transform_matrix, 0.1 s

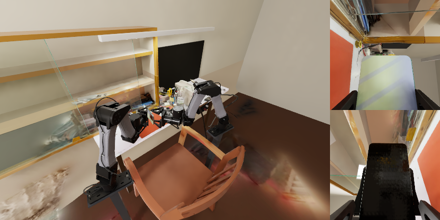R 253 31 127, 77 64 -1, -1 -1 -100, 92. L 309 58 124, 71 -71 -2, 2 -2 100, 79. Camera -402 326 689, 70 -42 -58, -51 -86 0
right matrix: 0.641 -0.006 0.767 0.253 -0.767 -0.015 0.641 0.031 0.007 -1.000 -0.014 0.127; gripper: 0.092
left matrix: 0.705 0.017 0.709 0.309 0.709 -0.018 -0.705 0.058 0.001 1.000 -0.025 0.124; gripper: 0.079

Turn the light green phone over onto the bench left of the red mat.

right matrix: 0.639 -0.006 0.769 0.251 -0.769 -0.014 0.639 0.032 0.007 -1.000 -0.014 0.126
left matrix: 0.705 0.018 0.709 0.309 0.709 -0.019 -0.705 0.058 0.001 1.000 -0.026 0.124; gripper: 0.065
